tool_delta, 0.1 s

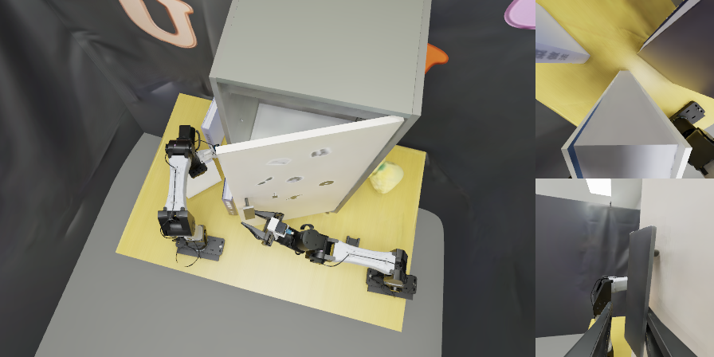R -57 1023 212, -88 -29 37, 39 -2 92, 39. L -266 1319 467, 10 99 6, 51 0 -86, 31. Camera 1519, 0 95 31, 100 0 0

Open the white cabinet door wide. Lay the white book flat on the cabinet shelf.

R528462461518502509499 L497500499501500496469
